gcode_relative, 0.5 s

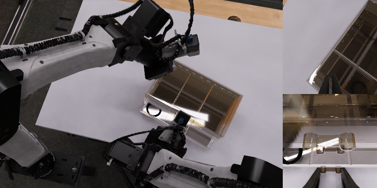R 153 -99 26, 66 -23 -71, -34 -94 -2, 36. L 314 -63 119, 20 -59 -79, -95 -30 -1, 6. Camera 14 -40 709, 33 7 -94, 20 -98 0

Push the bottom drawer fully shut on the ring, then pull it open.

T1 G91 G1 X-23.3 Y8.8 Z0.3 A3.5 B9.1 C0.2 S32.8
T2 G91 G1 X0.4 Y-0.2 Z0.0 A0.0 B0.0 C0.0 S6.2
